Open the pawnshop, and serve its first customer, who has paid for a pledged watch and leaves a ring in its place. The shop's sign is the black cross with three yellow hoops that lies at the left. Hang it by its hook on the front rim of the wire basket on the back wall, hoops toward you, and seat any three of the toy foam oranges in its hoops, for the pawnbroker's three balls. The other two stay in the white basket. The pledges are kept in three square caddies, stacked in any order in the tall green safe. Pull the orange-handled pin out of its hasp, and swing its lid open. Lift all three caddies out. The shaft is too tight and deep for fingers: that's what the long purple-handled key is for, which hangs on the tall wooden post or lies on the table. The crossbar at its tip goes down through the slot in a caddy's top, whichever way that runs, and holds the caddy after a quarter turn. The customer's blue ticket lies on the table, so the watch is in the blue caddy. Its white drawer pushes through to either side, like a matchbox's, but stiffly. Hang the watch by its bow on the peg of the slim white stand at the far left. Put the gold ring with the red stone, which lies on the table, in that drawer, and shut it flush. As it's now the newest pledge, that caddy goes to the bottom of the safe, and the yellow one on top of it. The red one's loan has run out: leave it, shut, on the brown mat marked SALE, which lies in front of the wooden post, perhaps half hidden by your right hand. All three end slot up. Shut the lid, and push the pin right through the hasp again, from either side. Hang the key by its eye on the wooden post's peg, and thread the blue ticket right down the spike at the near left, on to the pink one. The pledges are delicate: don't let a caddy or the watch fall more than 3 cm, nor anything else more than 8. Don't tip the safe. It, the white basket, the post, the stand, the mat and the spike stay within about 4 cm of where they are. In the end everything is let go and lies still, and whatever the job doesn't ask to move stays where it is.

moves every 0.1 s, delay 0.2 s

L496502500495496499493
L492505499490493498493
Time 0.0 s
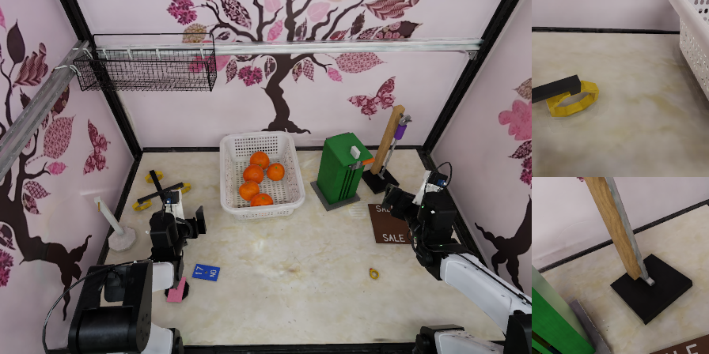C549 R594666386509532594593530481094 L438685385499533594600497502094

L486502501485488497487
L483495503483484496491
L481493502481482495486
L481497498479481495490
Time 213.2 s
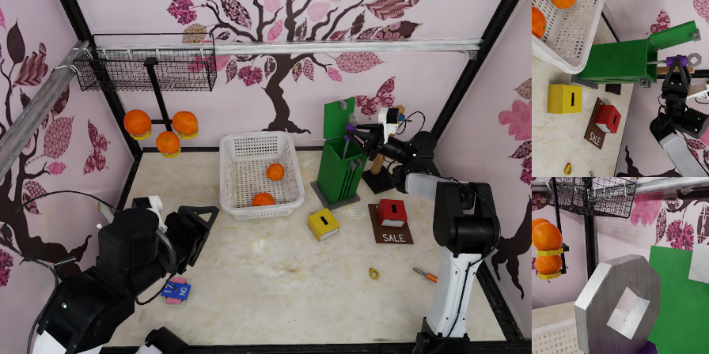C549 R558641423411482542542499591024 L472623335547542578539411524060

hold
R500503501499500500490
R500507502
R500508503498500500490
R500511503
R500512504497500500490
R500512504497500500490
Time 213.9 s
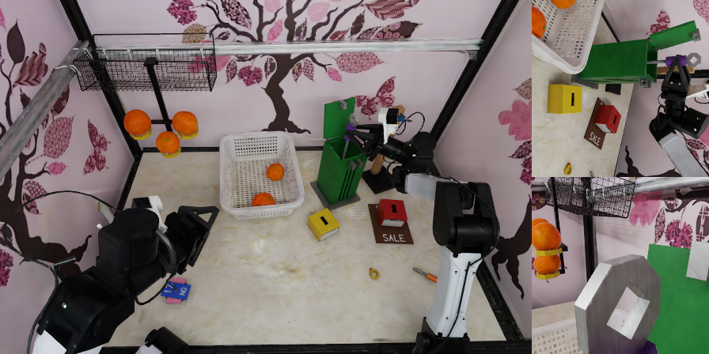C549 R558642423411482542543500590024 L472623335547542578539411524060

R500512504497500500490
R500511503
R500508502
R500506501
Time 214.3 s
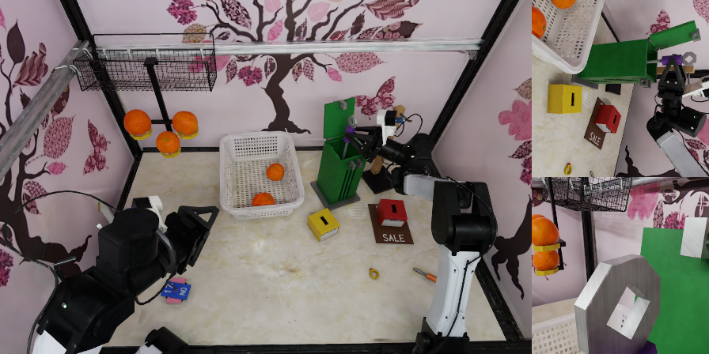C549 R558645424411483542543502590024 L472623335547542578539411524060

R500504501
R500504501
R500504501
R500504501
R500503501
hold
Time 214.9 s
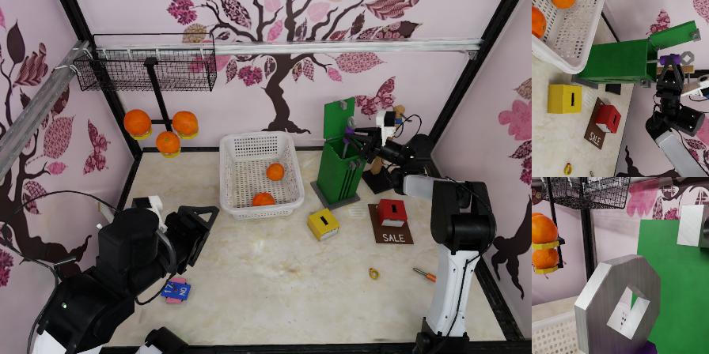C549 R558646424411483543543502590024 L472623335547542578539411524060

hold
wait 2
R500499500501505500490
R500499501502511500490
R500498500502518500490
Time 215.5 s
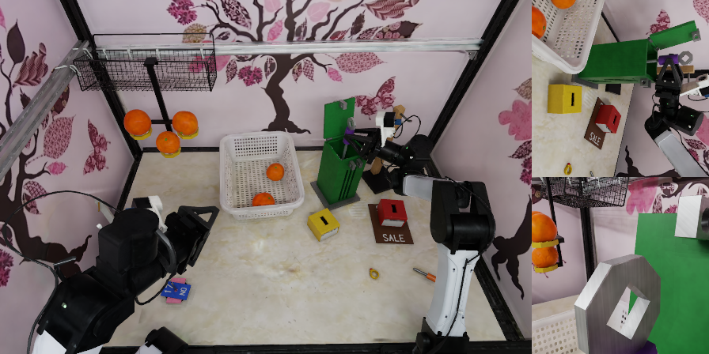C549 R558647425411483543543503590024 L472623335547542578539411524060

R500498499503522499490
R499498499503525498490
R499498501502526498490
R500498502501528499490
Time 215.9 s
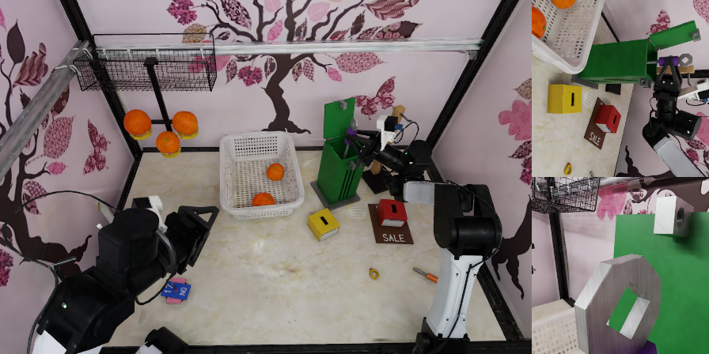C549 R559647424422481559560502580024 L472623335547542578539411524060

R501498503500528499490
R502498502500529499490
R502498502499529499490
R502498501499529499490
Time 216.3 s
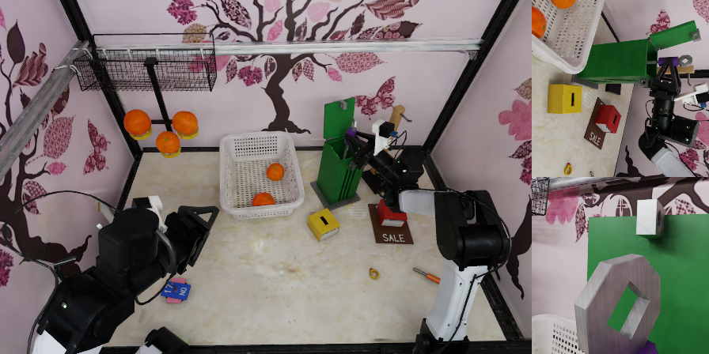C549 R559647424440480578579502561024 L472623335547542578539411524060

R503497501499529499490
R503497500499529498490
R504497499499529499490
R505498498499529499490
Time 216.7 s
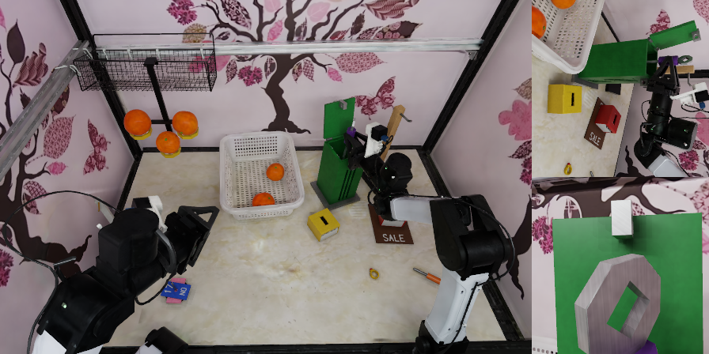C549 R559647425463481591593502538024 L472623335547542578539411524060

R506498497499529499490
R506498496499529499490
R506498496499529499490
R505498498499529499490
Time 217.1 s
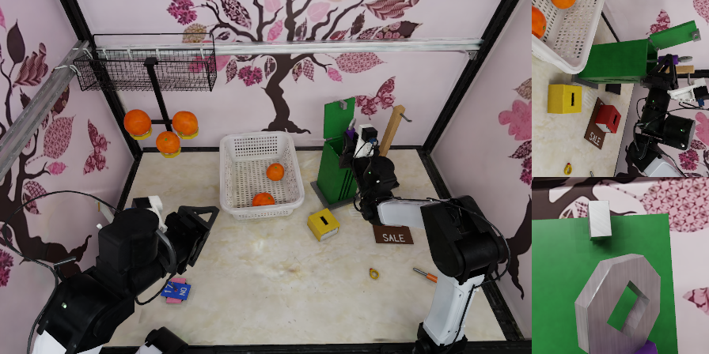C549 R559647424490481598599502511024 L472623335547542578539411524060

R505498499499529499490
R505498499499529499490
R505498498499528499490
R502497499499525499490
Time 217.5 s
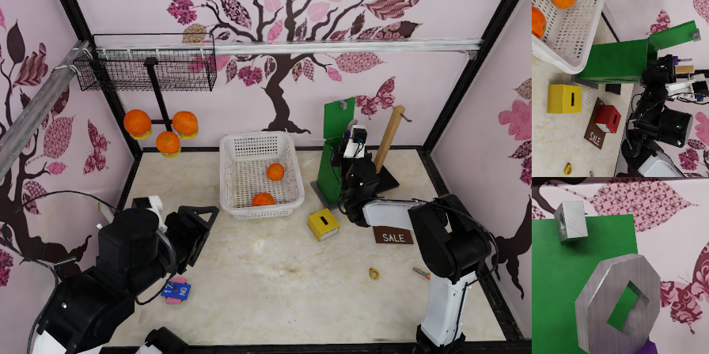C549 R560647424517482597599502483024 L472623335547542578539411524060

R499498499499522499490
R499498498499514498490
R498497497499508498490
R498497497499503499490
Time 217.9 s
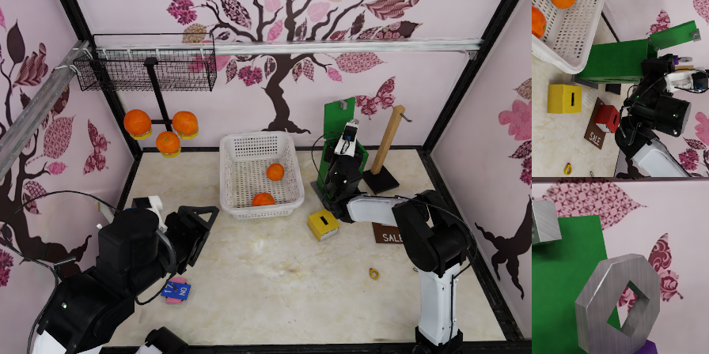C549 R560647425539482590592502460024 L472623335547542578539411524060

R495497499
R493497500
R492497500
R492497500
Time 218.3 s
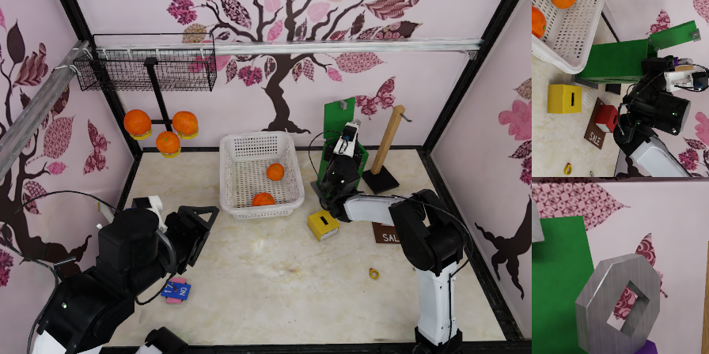C549 R561647424543483589590503457024 L472623335547542578539411524060

R494497501
R496498501
R498498501
R498498500
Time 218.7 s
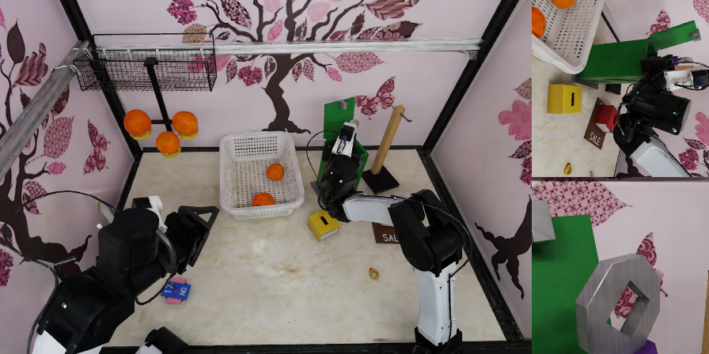C549 R560647424542483589590501457024 L472623335547542578539411524060

R499498500
R499498500
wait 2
R500496500
R500494499502499500490
R501490498503500501490
R502488497503500502490
R502477497503500501490
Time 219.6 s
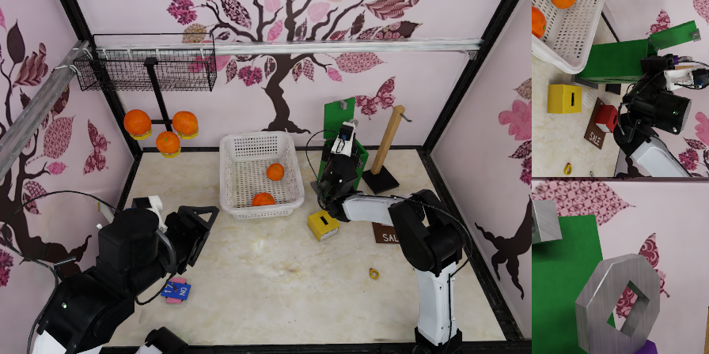C549 R559647424541483590591500458024 L472623335547542578539411524060

R502467497502500501490
R502452497
R503439496502500501490
R504430494503501502490
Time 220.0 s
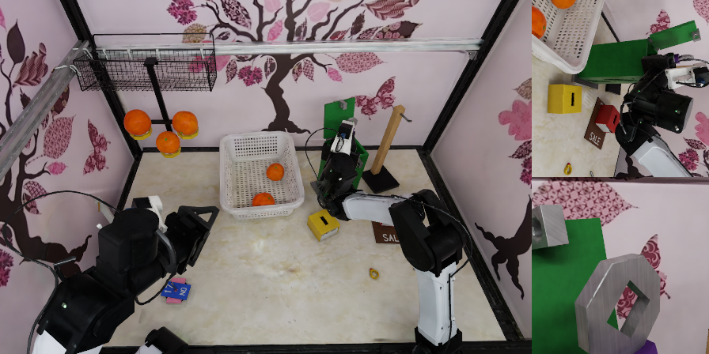C549 R559645425541484590591498458024 L472623335547542578539411524060

R506422492504501503490
R507421490505501503490
R507423490504501503490
R507426490504501502490
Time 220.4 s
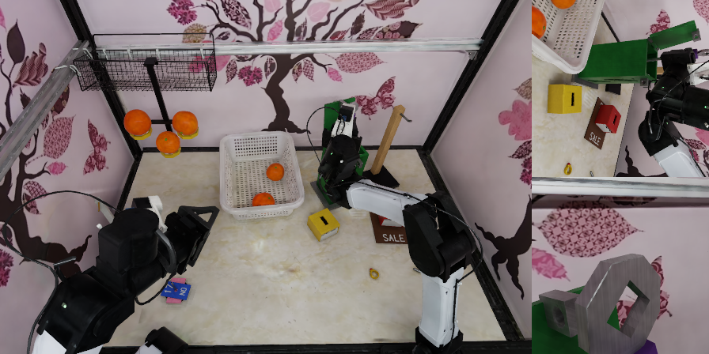C549 R558630426540485590591496459024 L472623335547542578539411524060

R507427490504501502490
R508426487505501503490
R510423485507501504490
R510436484507501505490
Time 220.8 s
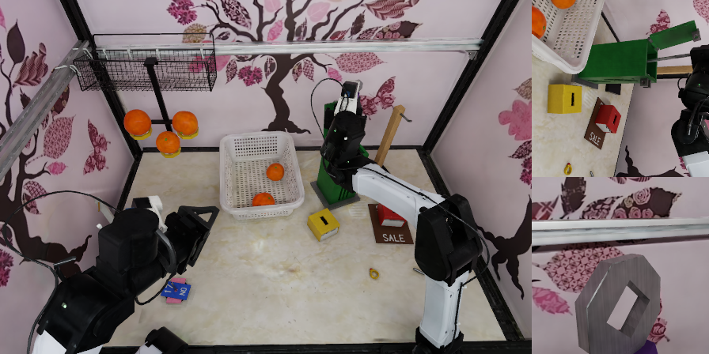C549 R557615428540486590591494458024 L472623335547542578539411524060

R510452484507501505490
R509466485507501505490
R509472486506501505490
R509471486507501505490
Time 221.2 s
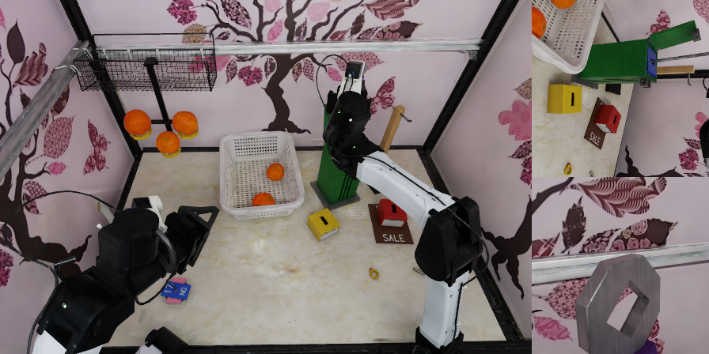C549 R557607427541486590591494458024 L472623335547542578539411524060

R509471486507501505490
R509471486507501505490
R509473487507501505490
R507480491505501504490
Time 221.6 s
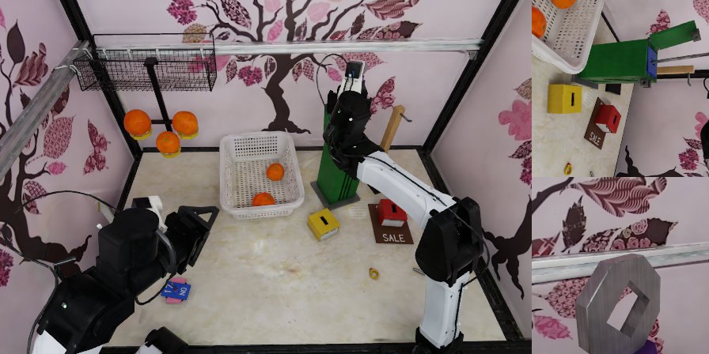C549 R558604426541485590591496458024 L472623335547542578539411524060

R503492496503500502490
R500503502
R498508504
R498508504
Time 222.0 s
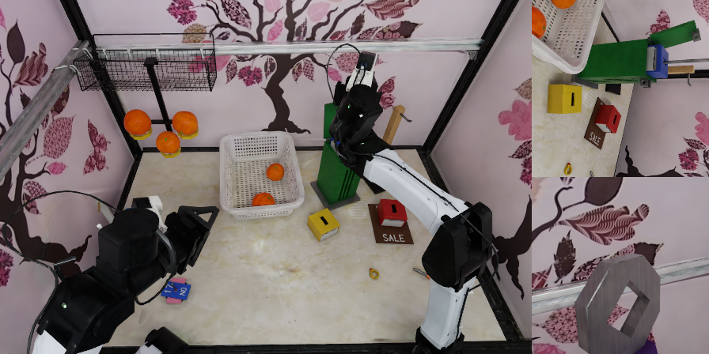C549 R560597423542482589590502457024 L472623335547542578539411524060

R498508504
R498509504
R498509504
R498508504
R498507504
R498505504
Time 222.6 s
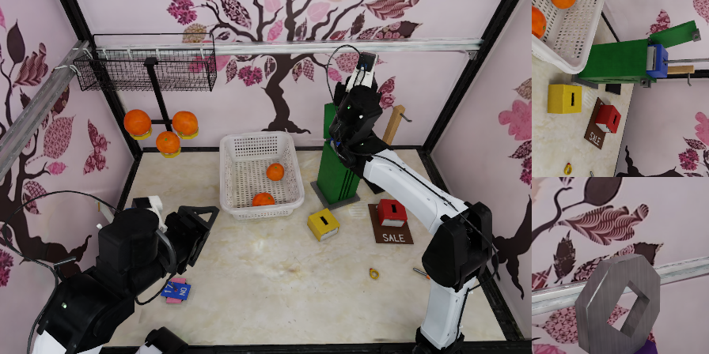C549 R560598423542482589590502457024 L472623335547542578539411524060

R498505504
R497496504498500499490
R497488504497500498490
R498475504498500498490
R500465501
R494464490499498499490
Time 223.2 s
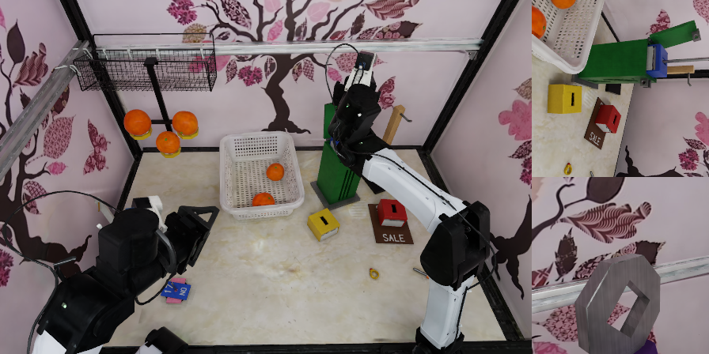C549 R560596424542483589590501457024 L472623335547542578539411524060

R488470481499496499490
R478485472498495499490
R473490463498494499490
R478486456500494500490
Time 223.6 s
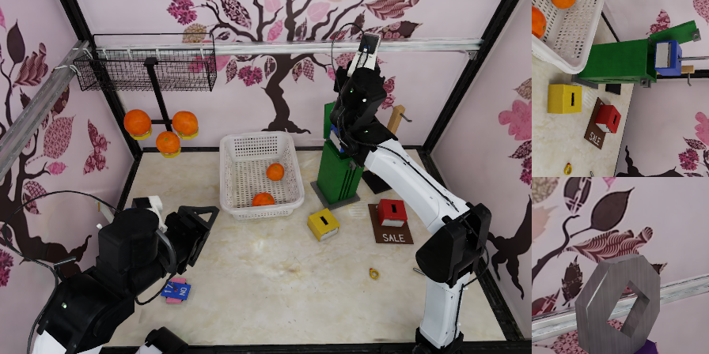C549 R556589422540482590592501460024 L472623335547542578539411524060

R484482452501495501490
R489480452503497502490
R488482452503497503490
R485488453503496503490
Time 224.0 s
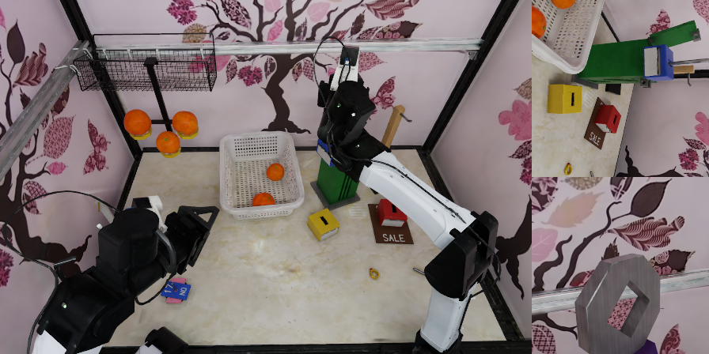C549 R545589411530484594595498469024 L472623335547542578539411524060

R484494454502496502490
R486497456502496502490
R488502459502496503490
R490507462503496504490
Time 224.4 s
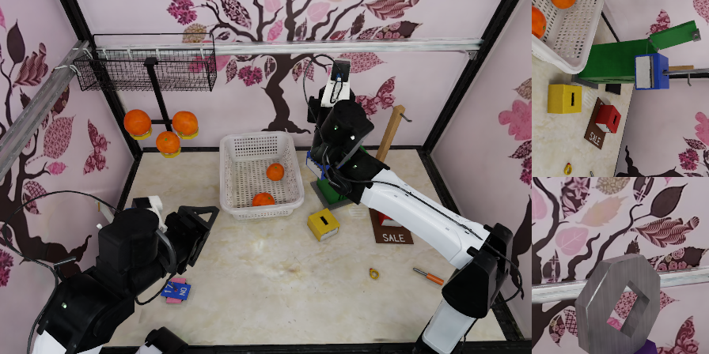C549 R536591398522483596597499477024 L472623335547542578539411524060

R492510464503496504490
R492513466503496504490
R492515467503496504490
R492515468503495504490
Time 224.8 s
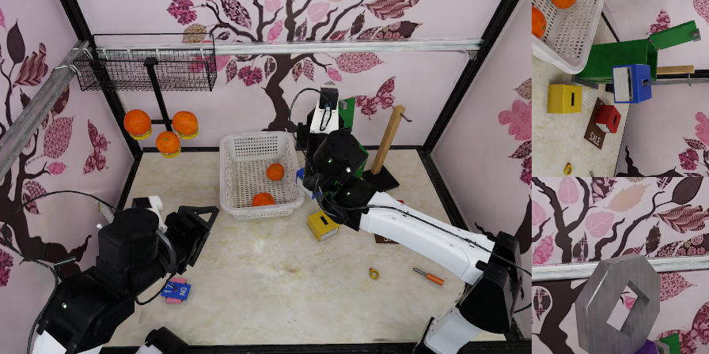C549 R529599388515483598599498485024 L472623335547542578539411524060

R499505476503497504490
R499504477502497505490
R498506475502497505490
R493514469502496504490
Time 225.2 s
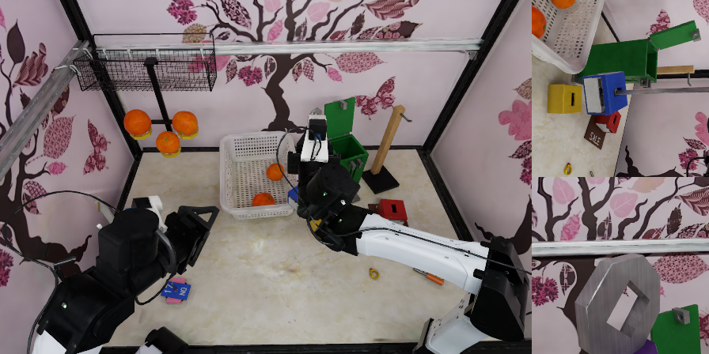C549 R524607381508483598600498491024 L472623335547542578539411524060

R496509476502497504490
R495510478502497503490
R495511478502497504490
R491518473501496503490
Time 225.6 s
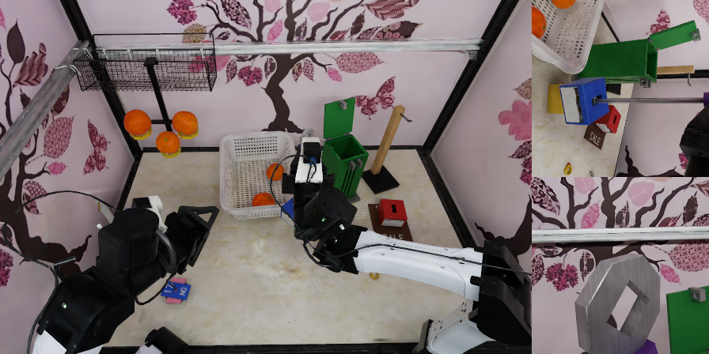C549 R520614374502483598600500498024 L472623335547542578539411524060

R493512479501497503490
R493513480501497503490
R492517480501497503490
R487527476500495501490
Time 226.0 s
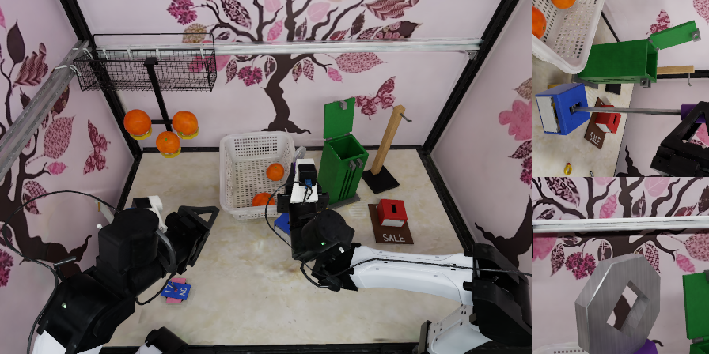C549 R517620367497481598600502504024 L472623335547542578539411524060

R487522481499496499490
R487524483499496499490
R487524482499497500490
R483531476499495500490
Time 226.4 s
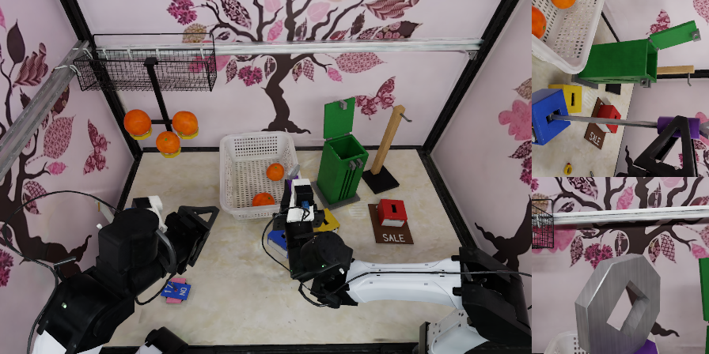C549 R513627360491481598600503510024 L472623335547542578539411524060

R481535476499495499490
R484533480499496498490
R491523487500498499490
R495518492499499500490
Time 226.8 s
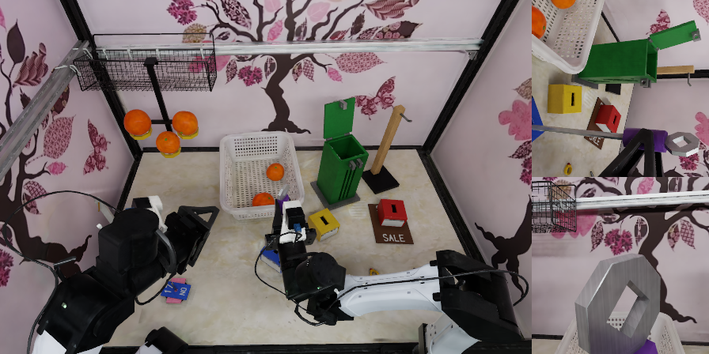C549 R507637353484482597599502517024 L472623335547542578539411524060

R497516495
R498514497
R498517498
R498517499
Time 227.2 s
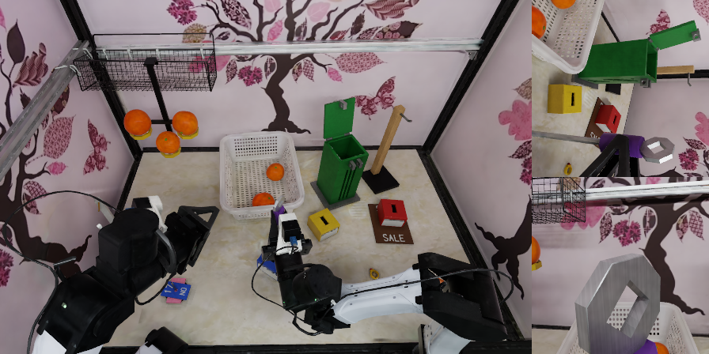C549 R505641351483481597598503518024 L472623335547542578539411524060

R499516500498500498490
R499515500
R499515500
R498515501
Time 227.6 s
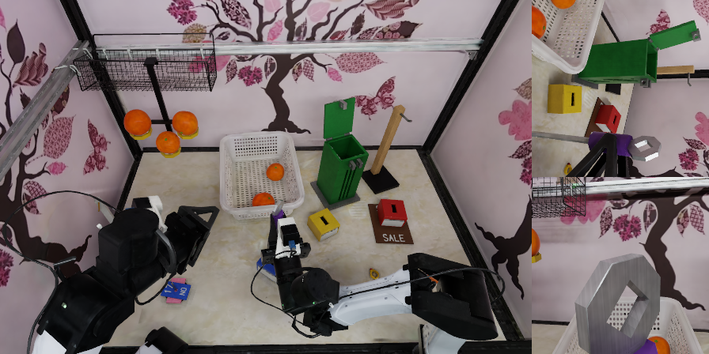C549 R506645351483482597598502518024 L472623335547542578539411524060

R498516501
R498515502
R499511501
R499508501
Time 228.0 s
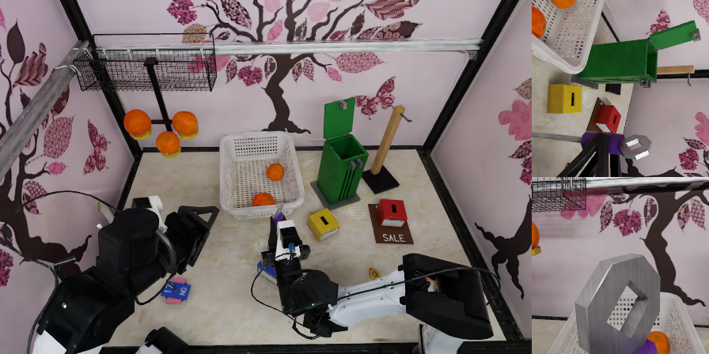C549 R505647351482483597598502518024 L472623335547542578539411524060

R499506501
R499507501
R499507501
R499507500
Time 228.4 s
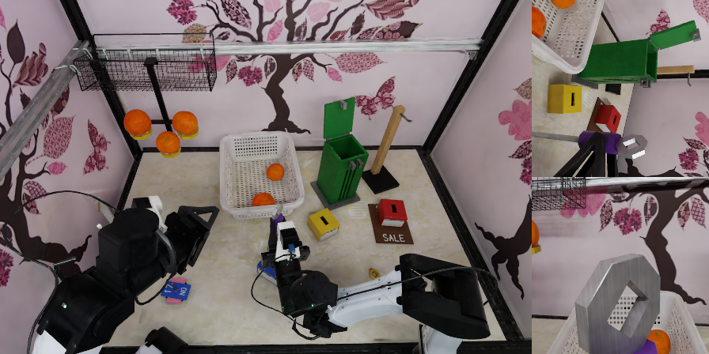C549 R505648351482482597598503518024 L472623335547542578539411524060

R499506500
R499506501
R499506501
R499506501499500497490
R499505500499500497490
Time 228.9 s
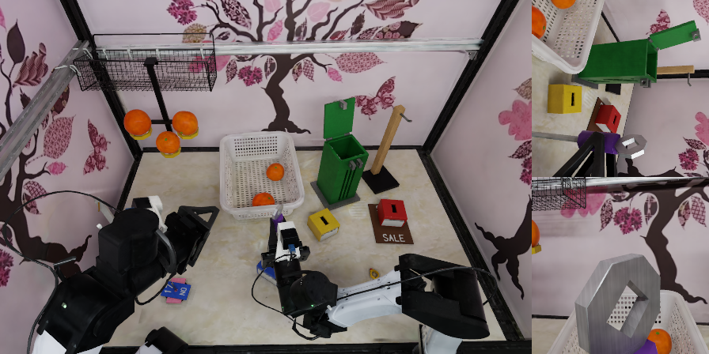C549 R505648351482483597598503519024 L472623335547542578539411524060

R499504500499501497490
R499504500499501497490
R500503501499501497490
R500502501
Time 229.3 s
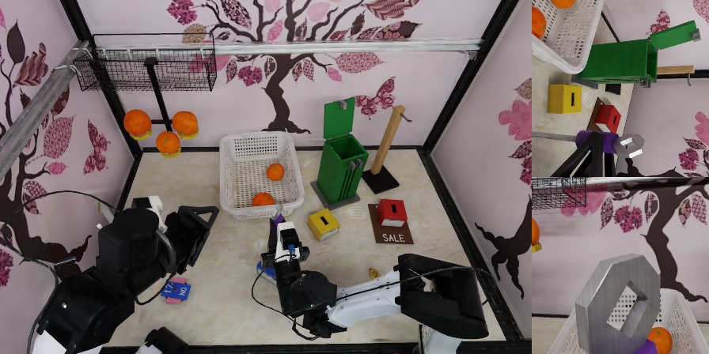C549 R505649351482483597598503519024 L472623335547542578539411524060

hold
hold
hold
hold
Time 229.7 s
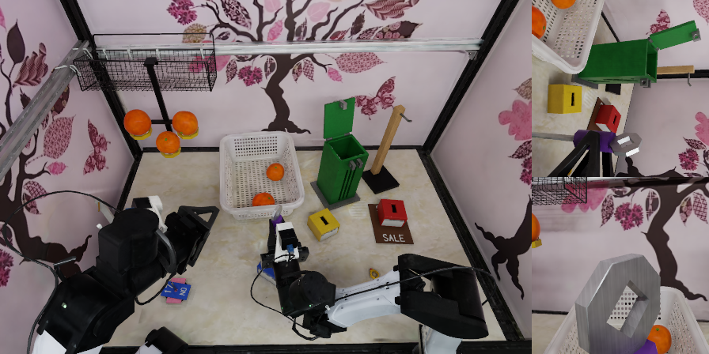C549 R505649351482484597598502519024 L472623335547542578539411524060

hold
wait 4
R499498499501494500490
R497498498502488500490
R496498496502481500490
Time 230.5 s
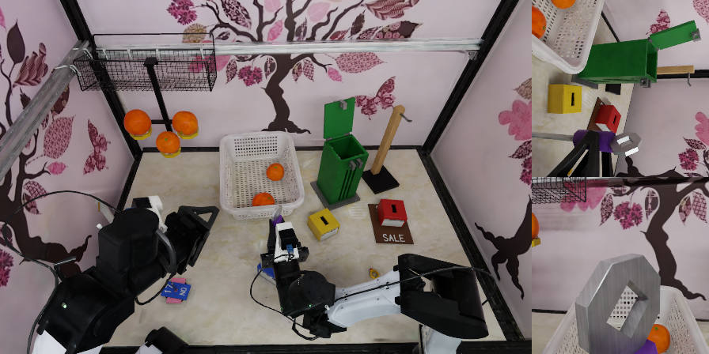C549 R505650351482484597598501518024 L472623335547542578539411524060

R497498495502476502490
R496498495502472502490
R494498494501470502490
R492498493501468502490
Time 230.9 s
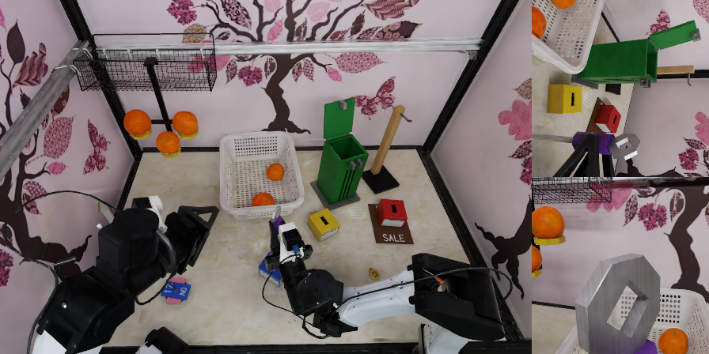C549 R505650351465483592594499535024 L472623335547542578539411524060

R491498492500467502490
R491498490500467503490
R491498489500466503490
R491498487500466503490
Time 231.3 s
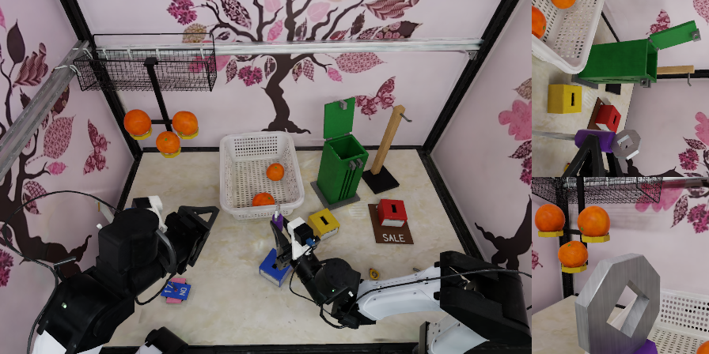C549 R505650352443483580581498558024 L472623335547542578539411524060

R492498486499466502490
R492498484499465502490
R494498483499465502490
R495498482499465502490
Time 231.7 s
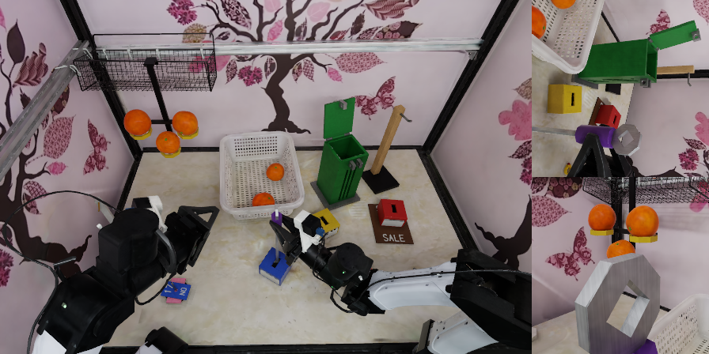C549 R504650352423483562563499577024 L472623335547542578539411524060

R496498481500465502490
R496498481500465502490
R496498482500466502490
R496498483500466501490
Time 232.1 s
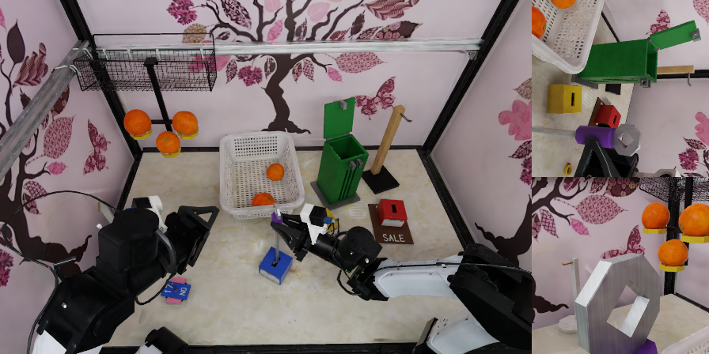C549 R504650352409483539539499592024 L472623335547542578539411524060

R497498483500466501490
R498497484499466501490
R499498484499466501490
R499498486499470500490
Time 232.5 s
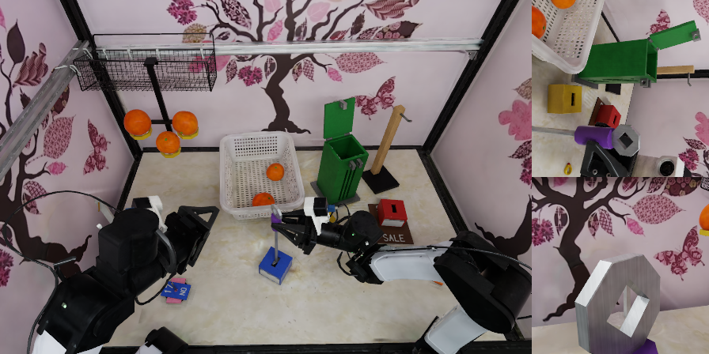C549 R503650352402483512512500599024 L472623335547542578539411524060

R500499488499473500490
R501499488500481500490
R502499489500487500490
R503499490500492500490
